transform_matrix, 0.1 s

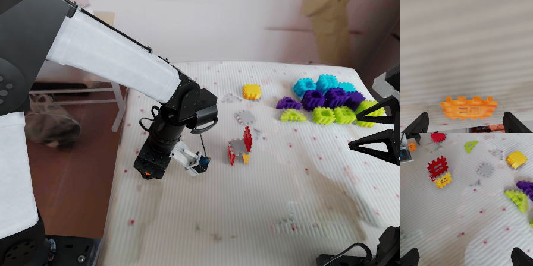R 233 -295 168, 38 66 -64, 87 -50 -1, 93. L 223 138 20, 6 33 -94, -98 21 1, 76. Camera -99 22 501, 67 1 -75, 5 -100 3
right matrix: 0.327 0.866 0.379 0.233 0.556 -0.500 0.664 -0.295 0.765 -0.007 -0.644 0.168; gripper: 0.093
left matrix: -0.197 -0.978 0.062 0.223 -0.921 0.206 0.331 0.138 -0.336 0.008 -0.942 0.020; gripper: 0.076

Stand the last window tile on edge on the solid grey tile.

right matrix: 0.328 0.866 0.378 0.233 0.555 -0.501 0.665 -0.294 0.765 -0.008 -0.644 0.168; gripper: 0.095
left matrix: -0.187 -0.981 0.060 0.222 -0.919 0.196 0.343 0.139 -0.348 0.009 -0.937 0.014
